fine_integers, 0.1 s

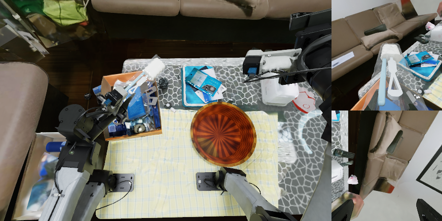R 315 -279 468, 90 -12 -41, 43 30 85, 92. L 289 116 269, 79 -60 -14, -61 -73 -30, 30. Camera 54 1 736, 34 -1 -94, -1 -100 1
31478,-27918,46790,12837,16088,6844,9153,28883,11594,26877,19718,-10233,18919,2973

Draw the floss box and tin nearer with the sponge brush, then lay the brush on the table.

31351,-28363,46608,13014,15862,6562,9220,29564,15753,26140,21181,-8669,18861,0
